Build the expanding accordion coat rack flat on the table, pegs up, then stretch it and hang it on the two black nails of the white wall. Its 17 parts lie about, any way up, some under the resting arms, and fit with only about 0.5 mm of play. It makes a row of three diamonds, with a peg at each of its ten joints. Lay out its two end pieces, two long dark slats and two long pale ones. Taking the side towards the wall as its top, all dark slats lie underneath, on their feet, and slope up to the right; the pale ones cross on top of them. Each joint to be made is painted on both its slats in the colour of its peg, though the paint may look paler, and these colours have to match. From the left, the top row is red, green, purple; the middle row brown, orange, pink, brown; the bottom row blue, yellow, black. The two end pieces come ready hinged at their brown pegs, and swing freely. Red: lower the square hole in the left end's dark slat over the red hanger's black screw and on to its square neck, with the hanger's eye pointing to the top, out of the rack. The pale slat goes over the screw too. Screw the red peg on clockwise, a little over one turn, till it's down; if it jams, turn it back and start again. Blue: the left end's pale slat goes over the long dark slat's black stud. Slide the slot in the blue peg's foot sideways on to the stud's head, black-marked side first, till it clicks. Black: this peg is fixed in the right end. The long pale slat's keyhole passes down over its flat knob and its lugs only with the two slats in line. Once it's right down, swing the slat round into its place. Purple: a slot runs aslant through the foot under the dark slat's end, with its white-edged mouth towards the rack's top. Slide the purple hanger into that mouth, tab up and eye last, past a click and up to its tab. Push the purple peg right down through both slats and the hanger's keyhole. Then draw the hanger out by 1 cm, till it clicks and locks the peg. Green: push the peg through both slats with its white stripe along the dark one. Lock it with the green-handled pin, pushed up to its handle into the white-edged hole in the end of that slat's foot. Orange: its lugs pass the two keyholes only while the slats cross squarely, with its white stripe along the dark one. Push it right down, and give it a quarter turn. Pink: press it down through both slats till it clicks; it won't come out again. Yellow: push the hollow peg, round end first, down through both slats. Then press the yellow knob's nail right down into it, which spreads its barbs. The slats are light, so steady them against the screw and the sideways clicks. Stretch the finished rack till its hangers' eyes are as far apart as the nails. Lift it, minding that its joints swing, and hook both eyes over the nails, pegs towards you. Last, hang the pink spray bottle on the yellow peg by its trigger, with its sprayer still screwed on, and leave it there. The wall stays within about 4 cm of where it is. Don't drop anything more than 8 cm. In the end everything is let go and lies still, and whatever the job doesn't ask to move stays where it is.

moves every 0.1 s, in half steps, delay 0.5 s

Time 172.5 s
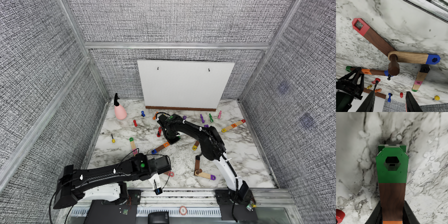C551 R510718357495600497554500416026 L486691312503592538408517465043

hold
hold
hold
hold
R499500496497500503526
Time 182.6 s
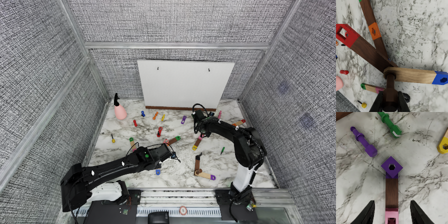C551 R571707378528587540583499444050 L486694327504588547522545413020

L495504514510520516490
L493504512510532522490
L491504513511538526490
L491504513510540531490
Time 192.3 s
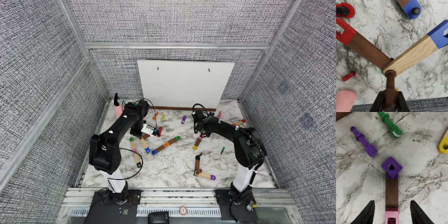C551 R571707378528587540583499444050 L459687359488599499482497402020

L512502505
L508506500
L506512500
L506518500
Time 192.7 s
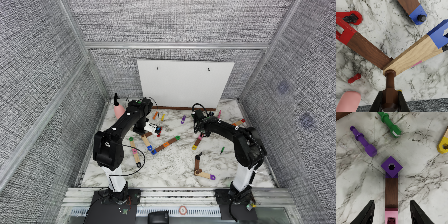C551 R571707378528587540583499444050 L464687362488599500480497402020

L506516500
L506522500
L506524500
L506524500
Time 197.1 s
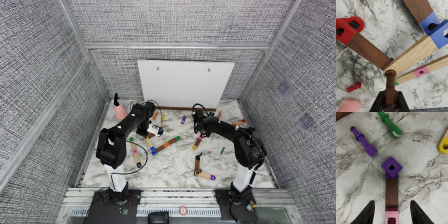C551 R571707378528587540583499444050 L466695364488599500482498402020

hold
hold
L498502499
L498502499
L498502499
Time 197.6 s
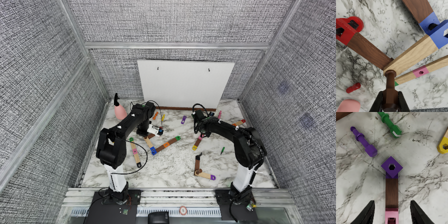C551 R571707378528587540583499444050 L466695363488599500482498402020

L498502499
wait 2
L499496502
L499496502
L499496502
L499496502
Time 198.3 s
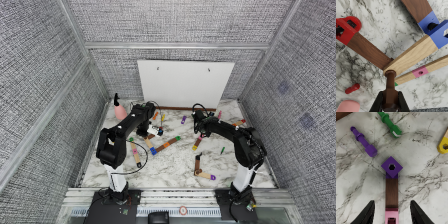C551 R571707378528587540583499444050 L465696363488599499481497402020

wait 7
L500496502
L501496504
L501496504
L501496504
L501496504
L501496504
hold
hold
hold
hold
L500504498
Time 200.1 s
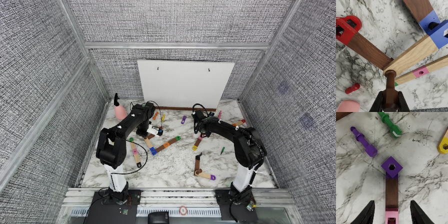C551 R571707378528587540583499444050 L465696363488599500481497402020

L500506498
L500508498
L500510498
L500510498
L500512498
L500514498
L500516498
L500516498
L499516496
L499516494
L497516495
L497516495
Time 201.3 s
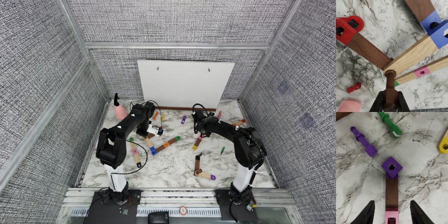C551 R571707378528587540583499444050 L465696364488599501481498402020

L499512496
L500508498
L500506500
L500506500
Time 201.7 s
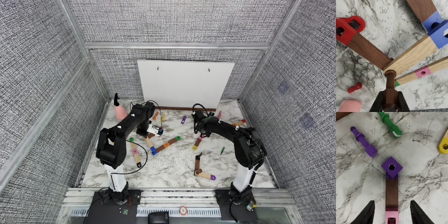C551 R571707378528587540583499444050 L465696364488599501481499402020

hold
hold
hold
hold
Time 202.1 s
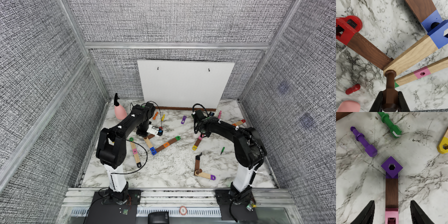C551 R571707378528587540583499444050 L465697364488599500481498402020

hold
L500502498
L500504498
L500508500
L500510500
L500512502
L500514502
L500514502
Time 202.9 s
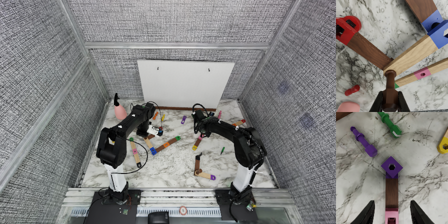C551 R571707378528587540583499444050 L465698364488599500481497402020

L500518502
L502516501
L504514501
L504512501
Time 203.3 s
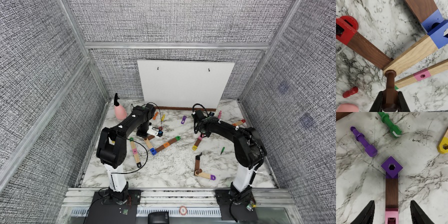C551 R571707378528587540583499444050 L465699363488599499481497402020

L504512501
L504512501
L504510499
L504510499
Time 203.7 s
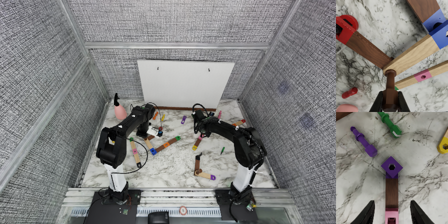C551 R571707378528587540583499444050 L465700363488599499482497402019

L501508498
L501508498
L500508498
L501506498
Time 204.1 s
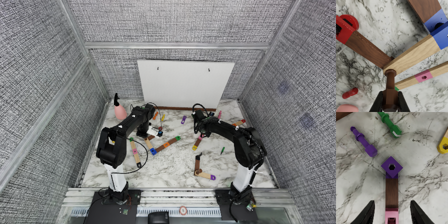C551 R571707378528587540583499444050 L465700364488599500482498402019

L501506498
L501504498
L501504498
L501504498
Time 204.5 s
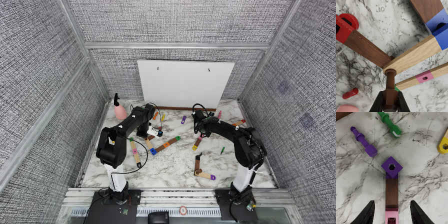C551 R571707378528587540583499444050 L465701364488599500482498402019

L501504498
L501504498
L501504498
L501504498
L500504498
L500508498
L501512498
L501516498
L502508501
L503498503
L503498503
L503498503
L503498503
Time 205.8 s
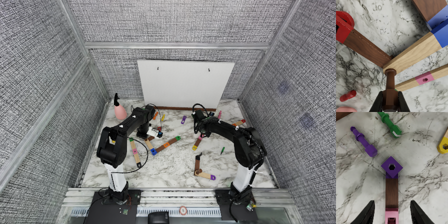C551 R571707378528587540583499444050 L464703363487599499482497402019

L503498503
L503498503
L503498505
L503498503
L503498503
L503498503
L503498503
L503498503
L503498503
L503500503
L503502503
L503506503
L503508503
L503508503
L503508503
L503508503
L503508503
L503506503
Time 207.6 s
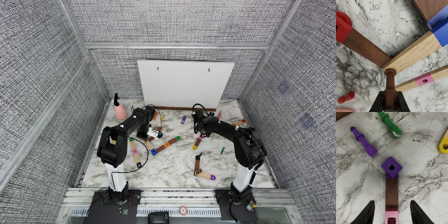C551 R571707378528587540583499444050 L464704363487599499482496402020

L503506503
L503508503
L503508503
L503508503
L503506503
L503506503
L503508503
L503506503
L502504501501500498526
L502502501501500498526
L503502503501500498521
L504486507
L504478507505500497500
L504478507505500497500
L504478507505500497500
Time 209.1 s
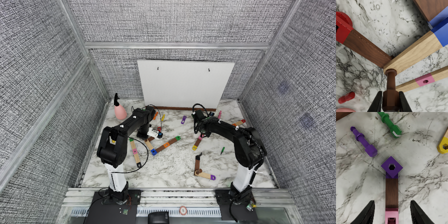C551 R571707378528587540583499444050 L464706363487599498482496402044

L504480507505500497500
L503480505
L503482503
L502486500
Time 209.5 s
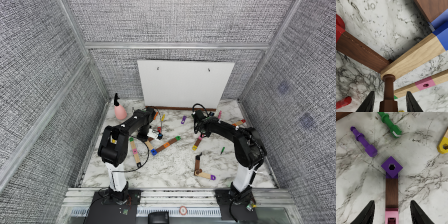C551 R571707378528587540583499444050 L464707363486599498482495402044

L502488500
L500494498
hold
hold
hold
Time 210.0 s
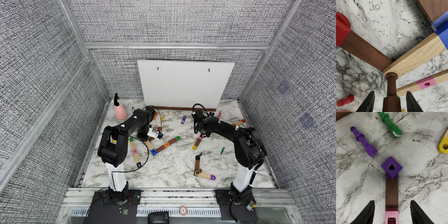C551 R571707378528587540583499444050 L464705364487599500482497402044

hold
L503474497
L505446497
L508422498
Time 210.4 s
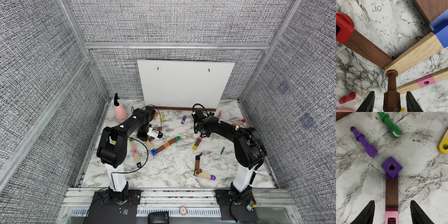C551 R571707378528587540583499444050 L465704363488599500482498402044

L506414492
L509442494498486499500
L511472495496470499500
L516500504495456497500
L522518513495450497500
L524532521495446497500
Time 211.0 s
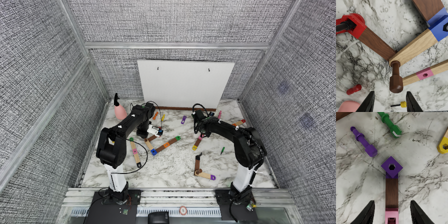C551 R571707378528587540583499444050 L466694365489599503481501402044

L524540523493444498500
L525540525495442495500
L525538527497442495500
L525538527499442496500
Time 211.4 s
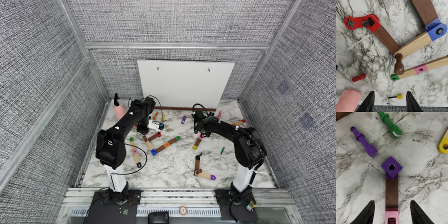C551 R571707378528587540583499444050 L467687366491600504497504400044

L526538528499442496500
L528538528499442496500
L526540530499442496500
L526542530497442497500
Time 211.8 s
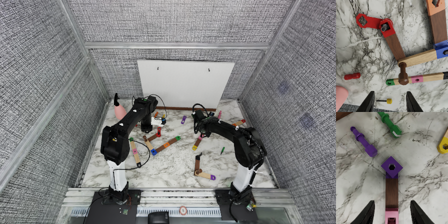C551 R571707378528587540583499444050 L470690370493600502524503403044

L527542532497442497500
L526542530497442497500
L525542527497442497500
L525542525495442497500
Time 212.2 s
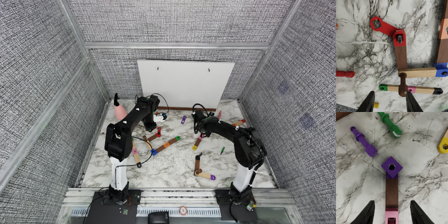C551 R571707378528587540583499444050 L474692373496600501549503413044

L523544527495442497500
L524546529495442497500
L523546525496442499500
L523546525494442500500
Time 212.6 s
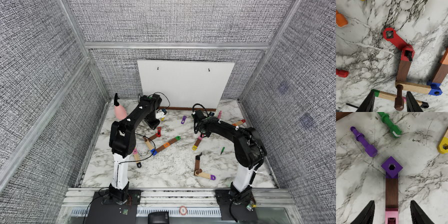C551 R571707378528587540583499444050 L477695378498600502571502429044

L523546525494442500500
L521546524494444500500
L517546518494450500500
L514542515494458500500
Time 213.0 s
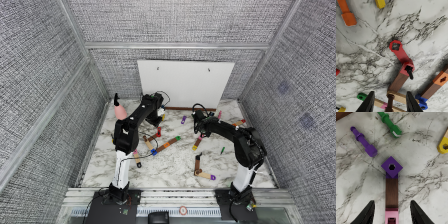C551 R571707378528587540583499444050 L480697382501600502587500451044

L511538510494470501500
L511538510494474501500
L511540510493474504500
L512542514493472504500
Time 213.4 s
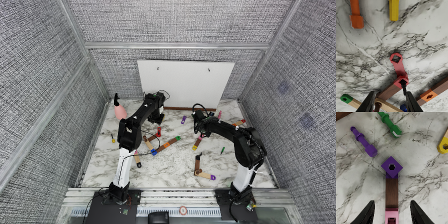C551 R571707378528587540583499444050 L484700386503600503597498475044

L511544512493472504500
L507542504493480504500
L504540501493486504500
L502536501493492506500
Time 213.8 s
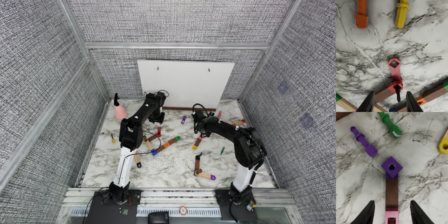C551 R571707378528587540583499444050 L485700387505600504599496489044

L502536501495496505500
L502536501495498505500
L500538500493498506500
L500534500495500505500
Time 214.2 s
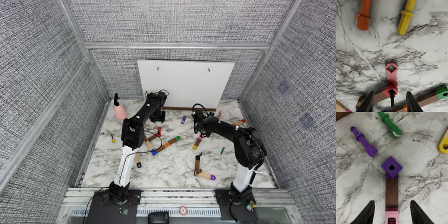C551 R571707378528587540583499444050 L487701389505600503600495500044

L498524500
L499506502
L499498502
hold
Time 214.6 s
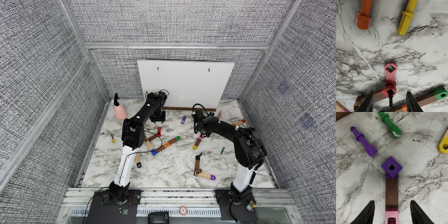C551 R571707378528587540583499444050 L487703389505600502600495502044

L496498501
L496496501
L499494502
L499492502
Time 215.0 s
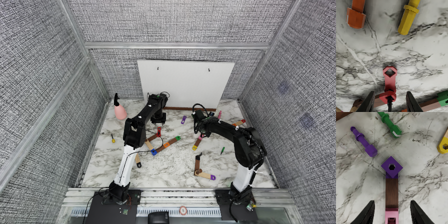C551 R571707378528587540583499444050 L488706388504600500600496502044

L499492502
L500492502
L500492502
L500514500
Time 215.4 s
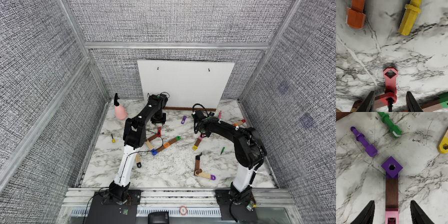C551 R571707378528587540583499444050 L487707388503600500600497502044

L501530498
L501538496
L504530501
L506516509507500496500
L507508511507500496500
L506504509508500498500
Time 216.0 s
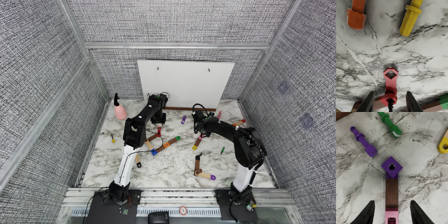C551 R571707378528587540583499444050 L487710388502600499600498502044

L506502507506500499500
L503506503
L503506503
L500510502
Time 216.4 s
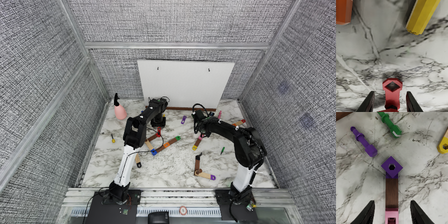C551 R571707378528587540583499444050 L487716387502600498600498501044

L500506502
hold
hold
hold
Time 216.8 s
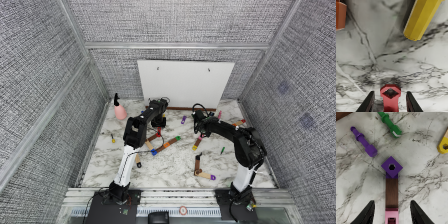C551 R571707378528587540583499444050 L487718388502600499600498501044

hold
hold
hold
L500496500501498498495
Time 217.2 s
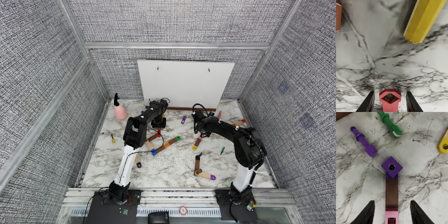C551 R571707378528587540583499444050 L487719388503600500600498501044

L500496500501500498495
L502494501502500500495
L502496501502500500495
L502496501502500500495
